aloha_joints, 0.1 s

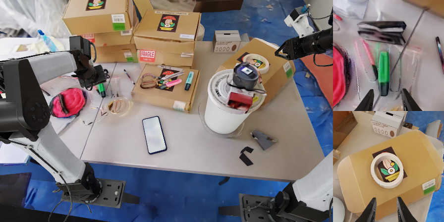R joints -12 113 106 -49 -23 -30, 506 -338 207, 58 28 -76, 42 -91 -1, 32. L joints 10 106 73 -30 -7 -17, 430 398 81, 42 20 -89, 47 -88 2, 43. Camera -26 11 621, 51 10 -85, 10 -99 -5
[0.178, 1.846, 1.275, -0.532, -0.120, -0.293, 0.45, -0.210, 1.970, 1.848, -0.857, -0.405, -0.521, 0.34]

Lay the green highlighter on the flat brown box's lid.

[0.181, 1.854, 1.254, -0.513, -0.142, -0.280, 0.46, -0.210, 1.970, 1.848, -0.857, -0.405, -0.521, 0.34]
